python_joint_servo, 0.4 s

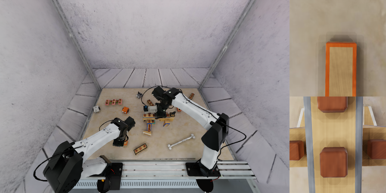R joints 40 111 106 -75 -12 -51, 293 -20 182, 0 26 -97, 100 1 0, 31. L joints -34 76 44 -64 -13 -117, 161 241 68, 3 25 -97, 99 -13 0, 57. Camera -43 62 784, 65 0 -76, 0 -100 0
right.servo_j([0.696, 1.929, 1.857, -1.314, -0.208, -0.882])
right.gripper.move(0.031)
left.servo_j([-0.600, 1.328, 0.760, -1.113, -0.230, -2.051])
left.gripper.move(0.057)

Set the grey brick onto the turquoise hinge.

right.servo_j([0.696, 1.919, 1.804, -1.268, -0.207, -0.883])
right.gripper.move(0.000)
